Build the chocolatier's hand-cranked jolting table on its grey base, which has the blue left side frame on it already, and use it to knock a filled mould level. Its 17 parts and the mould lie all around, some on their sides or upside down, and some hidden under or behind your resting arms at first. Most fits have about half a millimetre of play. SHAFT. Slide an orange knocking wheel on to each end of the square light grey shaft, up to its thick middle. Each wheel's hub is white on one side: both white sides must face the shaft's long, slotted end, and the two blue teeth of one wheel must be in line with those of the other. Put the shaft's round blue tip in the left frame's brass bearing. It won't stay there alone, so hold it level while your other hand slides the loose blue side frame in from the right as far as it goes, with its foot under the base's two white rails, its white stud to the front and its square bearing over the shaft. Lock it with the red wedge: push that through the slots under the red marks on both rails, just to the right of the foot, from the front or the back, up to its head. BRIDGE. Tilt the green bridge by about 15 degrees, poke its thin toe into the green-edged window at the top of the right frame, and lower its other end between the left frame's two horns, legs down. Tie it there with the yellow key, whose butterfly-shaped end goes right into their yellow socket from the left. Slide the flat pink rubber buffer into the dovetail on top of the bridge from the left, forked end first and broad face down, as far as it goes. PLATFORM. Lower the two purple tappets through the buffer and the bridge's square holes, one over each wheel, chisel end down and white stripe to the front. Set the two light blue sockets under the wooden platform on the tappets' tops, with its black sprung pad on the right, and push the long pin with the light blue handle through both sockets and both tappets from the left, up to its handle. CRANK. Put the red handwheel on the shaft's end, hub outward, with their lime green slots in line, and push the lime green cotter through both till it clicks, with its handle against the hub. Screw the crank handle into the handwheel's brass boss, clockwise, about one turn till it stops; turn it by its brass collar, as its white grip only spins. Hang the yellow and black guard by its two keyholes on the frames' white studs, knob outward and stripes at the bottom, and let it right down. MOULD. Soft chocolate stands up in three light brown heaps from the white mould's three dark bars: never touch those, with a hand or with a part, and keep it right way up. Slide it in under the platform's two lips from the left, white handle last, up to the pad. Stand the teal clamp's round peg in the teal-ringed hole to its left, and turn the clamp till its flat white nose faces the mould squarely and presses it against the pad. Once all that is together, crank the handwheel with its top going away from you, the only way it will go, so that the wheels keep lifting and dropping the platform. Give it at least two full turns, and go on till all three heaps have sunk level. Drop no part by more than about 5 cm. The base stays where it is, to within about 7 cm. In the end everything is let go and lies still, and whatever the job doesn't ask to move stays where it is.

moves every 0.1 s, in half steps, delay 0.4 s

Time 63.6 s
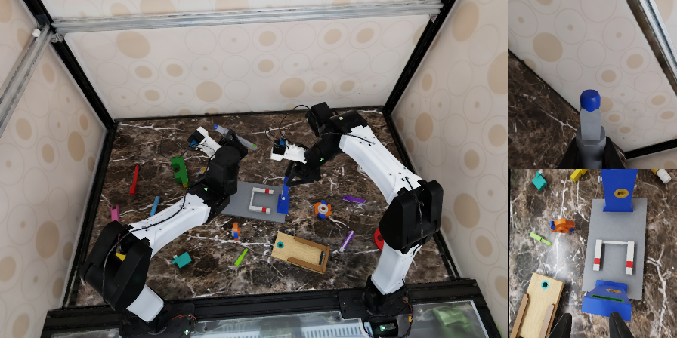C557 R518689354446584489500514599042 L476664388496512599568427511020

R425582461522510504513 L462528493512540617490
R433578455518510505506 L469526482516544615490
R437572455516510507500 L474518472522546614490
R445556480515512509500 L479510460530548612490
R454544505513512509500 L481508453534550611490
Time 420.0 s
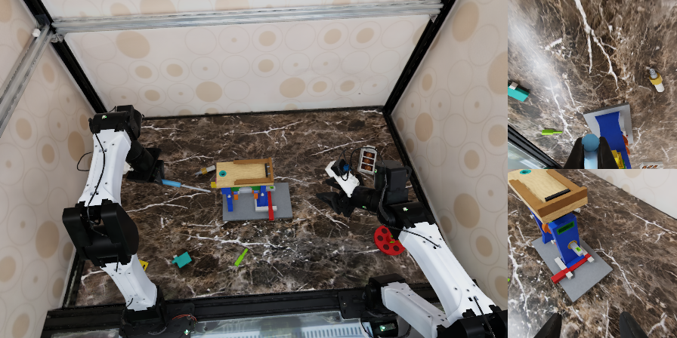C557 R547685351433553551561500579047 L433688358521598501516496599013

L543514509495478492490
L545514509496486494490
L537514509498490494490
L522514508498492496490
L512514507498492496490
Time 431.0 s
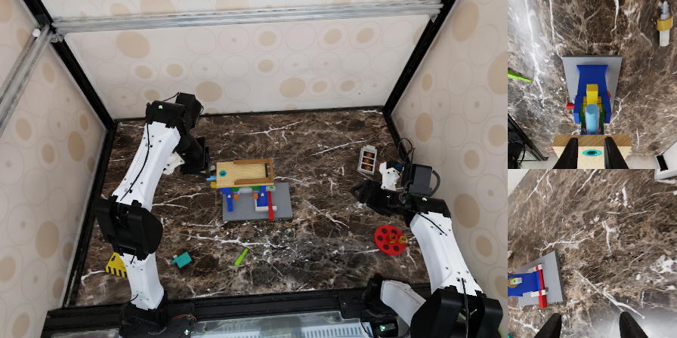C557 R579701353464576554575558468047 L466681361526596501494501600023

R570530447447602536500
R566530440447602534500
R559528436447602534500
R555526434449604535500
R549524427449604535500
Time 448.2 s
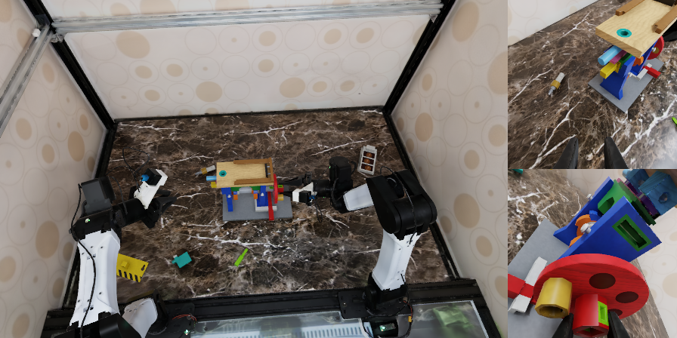C557 R519713367403520513495433574026 L443684344559552562573500431023

R478502500
R476502502
R476502502
R476502502
R480502503
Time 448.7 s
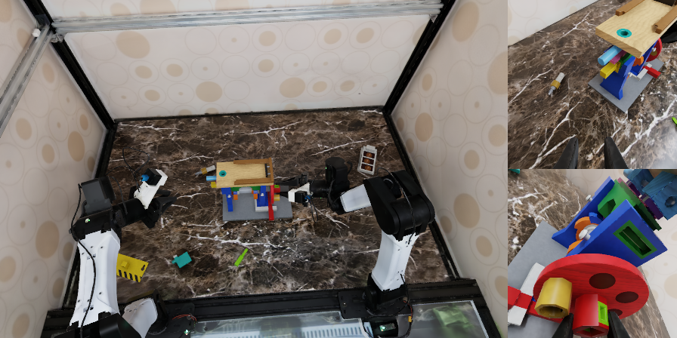C557 R516713367403521513496433574026 L443684344559552562573500431023

R478502500
R480502501
R482502501504498504490
R482502501504496504490
R484502501504496504490
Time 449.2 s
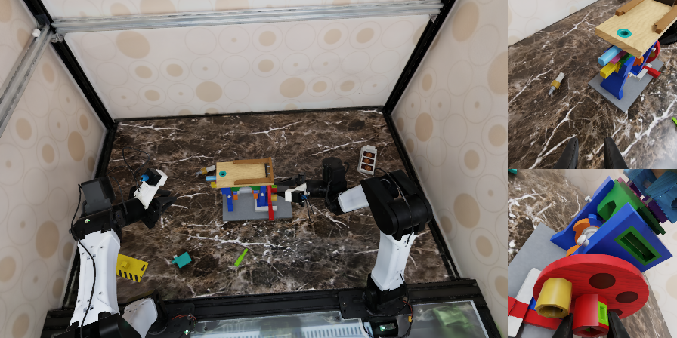C557 R515713367403521514496434575026 L443684344559552562573500431023

R484502501
R488502499
hold
R500500500
hold
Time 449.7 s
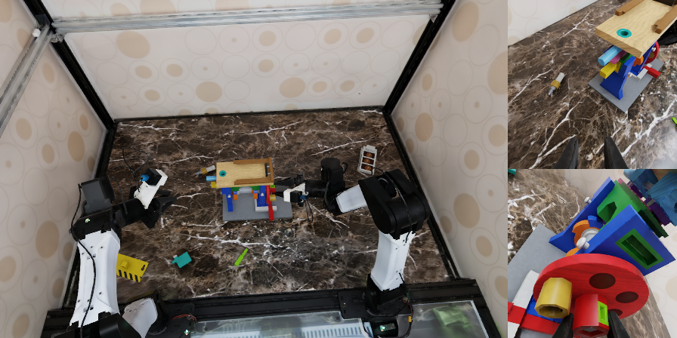C557 R513713367403520513496433574026 L443684344559552562573500431023

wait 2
R500500500500500500514
R500500500500500500511
R508498499500500500509
R520504497
R530504494
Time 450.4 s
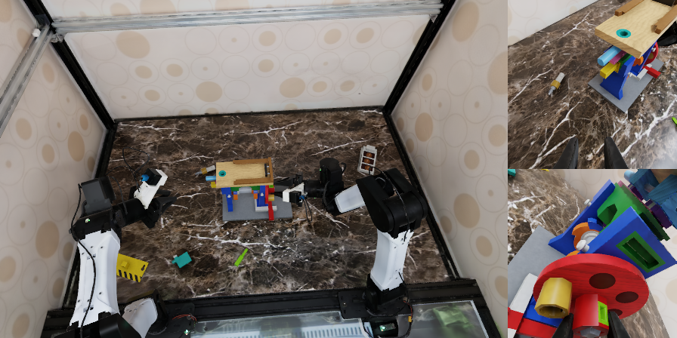C557 R513713367403519513496433574026 L443684344559552562573500431023

R537502491
R541502491
R541502489494502498500
R537504491494502496500
R537504491494502496500
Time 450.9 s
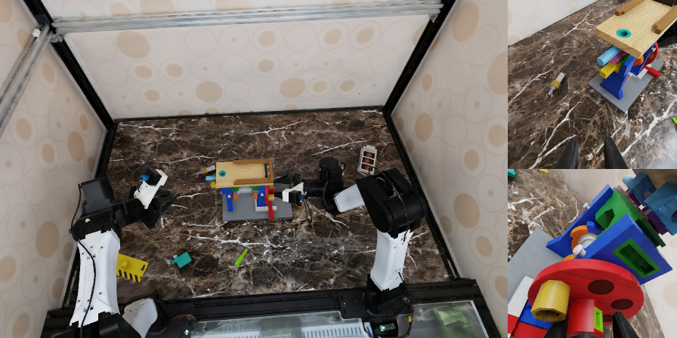C557 R513712367402518512496431572036 L443684344559552562573500431023

R537506491494502496500
R535508490494502496500
R529512488492502495500
R523514488490502495500
R519514487490502495500
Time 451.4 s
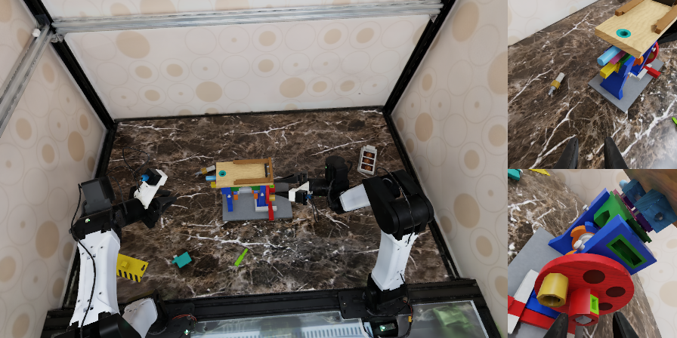C557 R517710367402517511496430571036 L443684344559552562573500431023

R519514489490504497500
R519514489492504497500
R519512489492504497500
R514508495494504498500
R508502497
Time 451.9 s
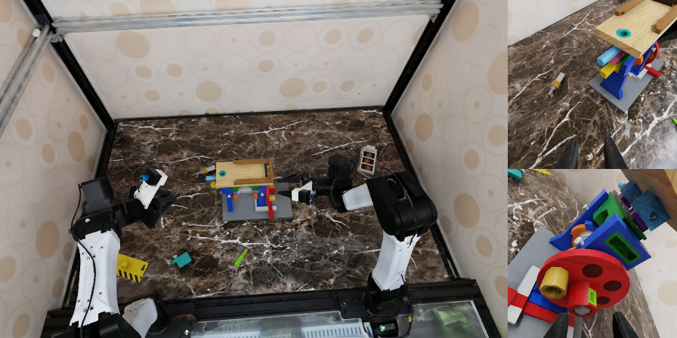C557 R518710367402518511495430571036 L443684344559552562573500431023

R504504496
R502506496
R500504500
hold
hold
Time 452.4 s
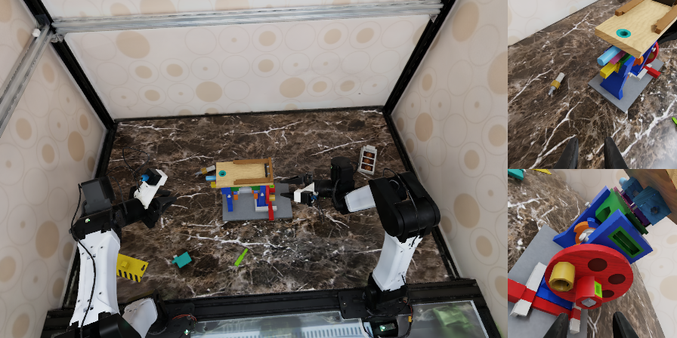C557 R520711365403519512496432573036 L443684344559552562573500431023

hold
R507494517
R512486529500504502500
R507484545490506503486
R497486550480506505486
R483500541470504506480
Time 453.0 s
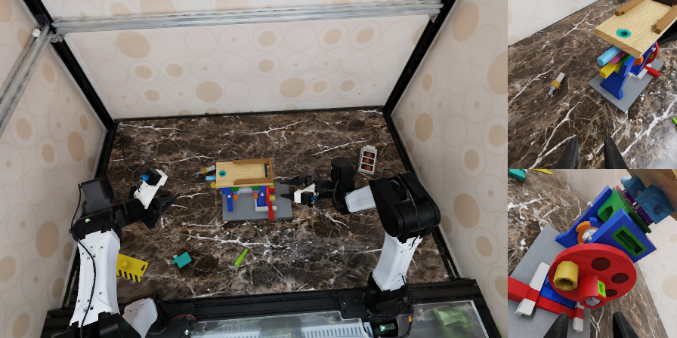C557 R521711365403519512496433574036 L443684344559552562573500431023

R476520526462504505487
R469536512460504505484
R467532508464504505490
R469518510476504504500
R471510512484504503500
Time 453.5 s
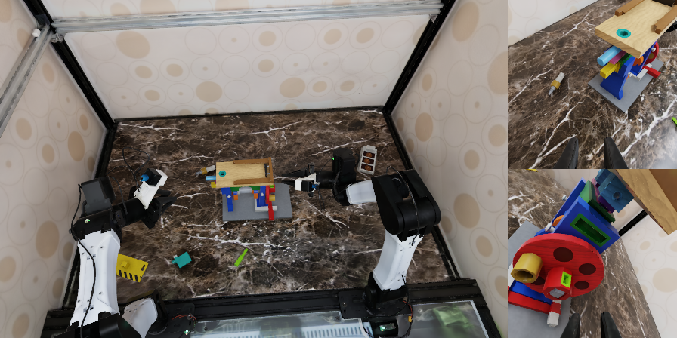C557 R521708373403518515501438579009 L443684344559552562573500431023

R473506514490504501500
R473510514490504501500
R471514512490504501500
R477514510492504501500
R477510510
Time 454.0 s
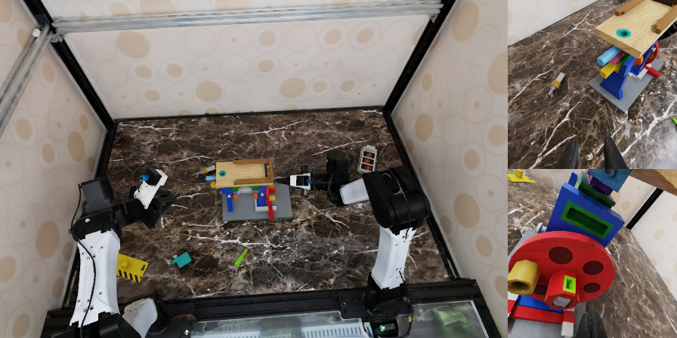C557 R517712373403518513502452588000 L443684344559552562573500431023

R475508510
R479506511
R483508511
R487508511
R489508511
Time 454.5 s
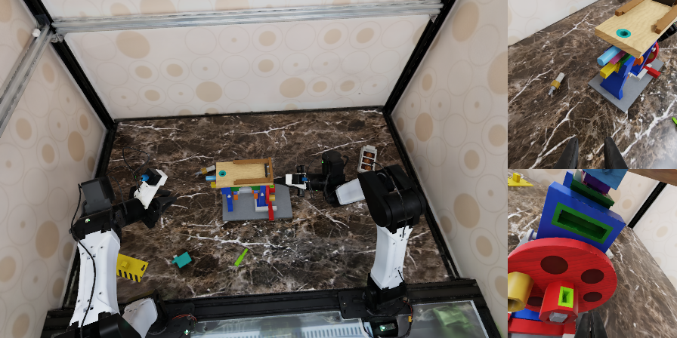C557 R514712373403519513503456590000 L443684344559552562573500431023

R489510509
R489510509
R491508507
R494502506
R498498504
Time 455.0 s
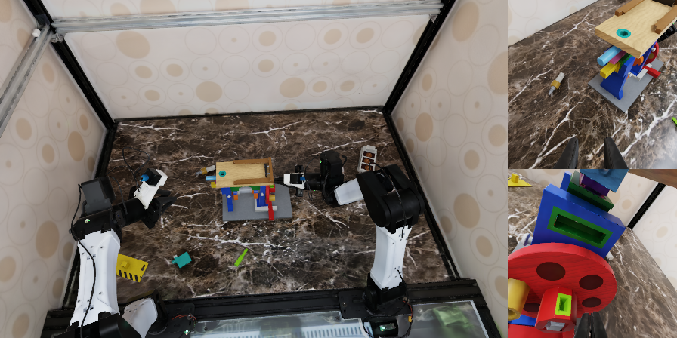C557 R513713374403518513504456590000 L443684344559552562573500431023

hold
hold
hold
hold
R496502498
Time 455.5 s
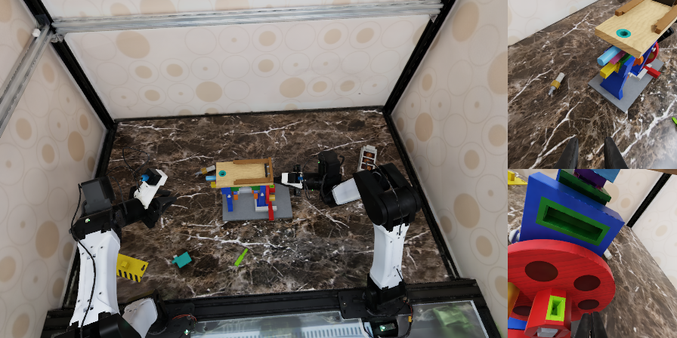C557 R512713375403518514504456590000 L443684344559552562573500431023

R492504495
R490504495
R488502497
R490502499
R492500499
R494500502
R494498500
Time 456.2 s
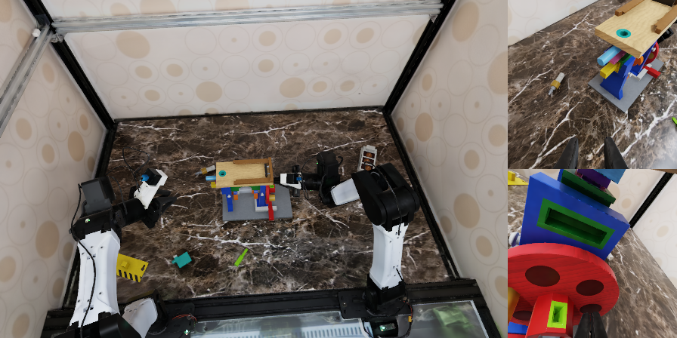C557 R511714374403518513504456590000 L443684344559552562573500431023

R490500497500498500500
R488500493
R487498489500494500500
R483498485500492500500
R483498485500492500500
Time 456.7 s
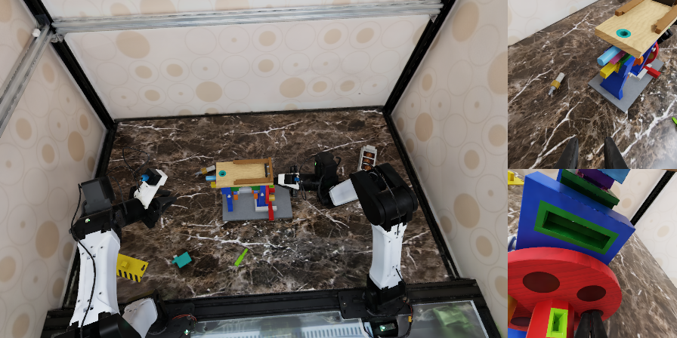C557 R509714374403519514504456590000 L443684344559552562573500431023

R483498485500492500500
R489498489500494500500
R492498493
R498498496500498500500
R502498500
R504498500
R510498501
R514498501
R516498501
R516498499
R512498497
R512498497
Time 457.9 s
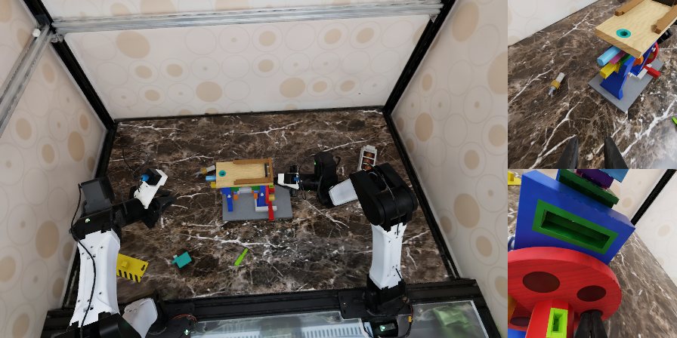C557 R509714374403519513504457590000 L443684344559552562573500431023

R512498497
R512498497
R510498499
R508498501
R506498500
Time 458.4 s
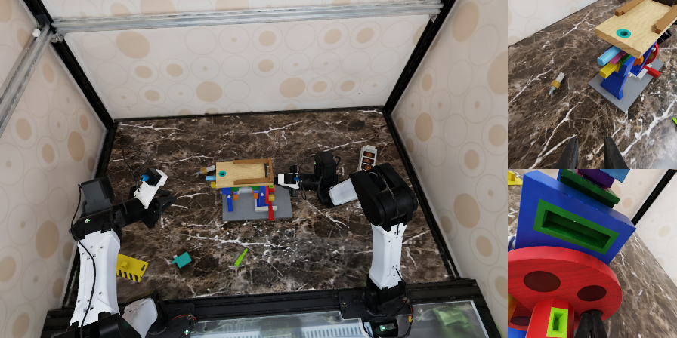C557 R510714374403519513503456590000 L443684344559552562573500431023

R504496500
R502496500
hold
hold
hold
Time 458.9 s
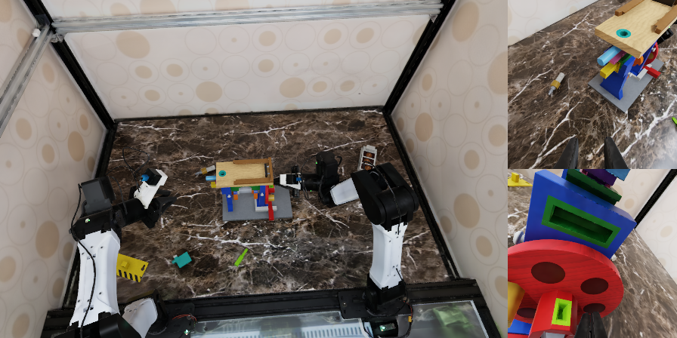C557 R511714373402519512502457590000 L443684344559552562573500431023

hold
hold
hold
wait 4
R508500505 L525508490486502497500
R516500505 L551516482474502496500
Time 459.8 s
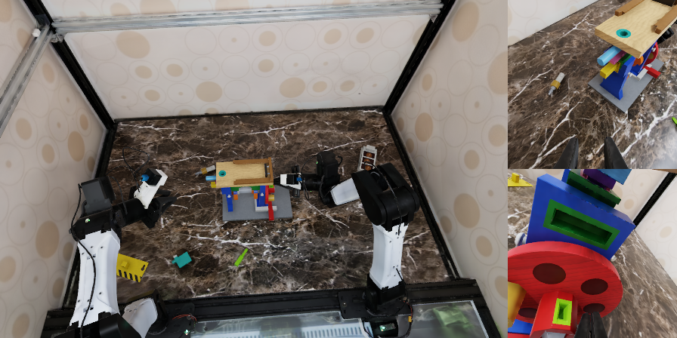C557 R511714373402519512503457590000 L443684344559552562572499431023

R528492508498506498500 L587530456450502499500
R532484504494506498500 L605538439434496501500
R536458503484514495500 L601554425425488517506
R536438501476522492500 L590570422420480530506
R553416486461536489500 L563580428431474545508
R570406475447550484500 L544586441442468554500
R590422450433560483500 L535594452460466561506
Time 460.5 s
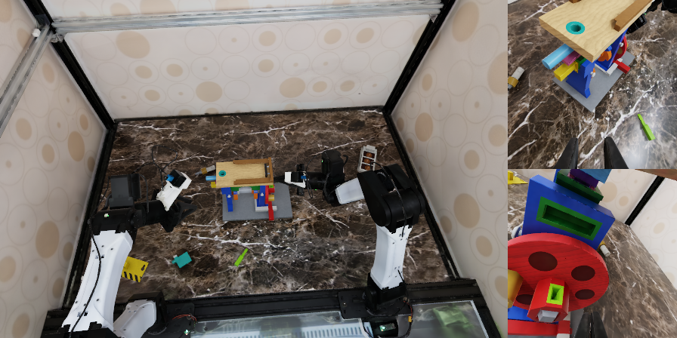C557 R516710375403519516507457590000 L463688336565565540565481426025

R599444431425566483500 L541596461475466564500
R605490407419568484500 L552600468496466562500
R608518391417568484500 L560602474512466555500
R591544406427556487500 L542586501520468535500
R569552425437546488500 L520572525521470519500
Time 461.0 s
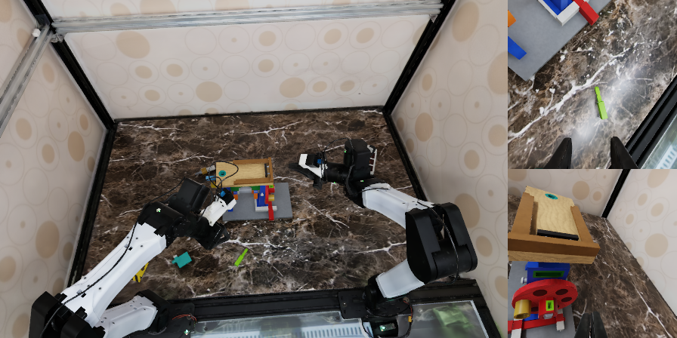C557 R530683369412527539530469590000 L481703319540591513573477435035

R541560457451530491500 L495544538517472509500
R524556478462518493500 L490526527512482507500
R513540493474510496500 L489514517508488507500
R506526498484506499500 L487514511506492506500
R504518502488504499500 L485516507505494508500
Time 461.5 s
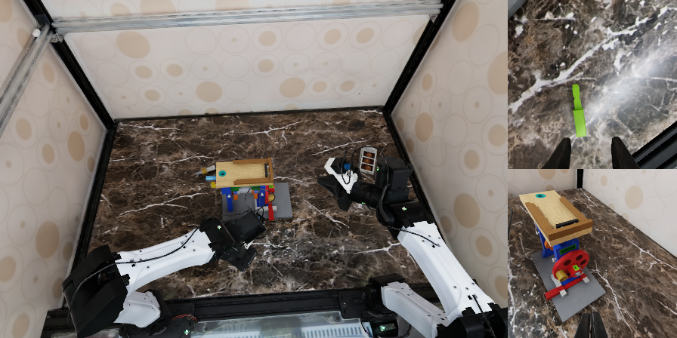C557 R545680352429545553557492582000 L491719314517597517581496442035

R502514502490504499500 L485516507503496508500
R502512504492504499500 L486514503501496508500
R500504502 L490510501502498506500
L494506500
L496502500
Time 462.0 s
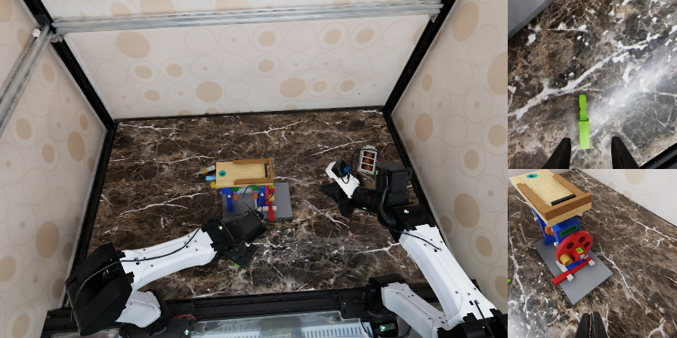C557 R547685351431552551559499580000 L492719316517596521584498445035

hold
hold
hold
hold
hold
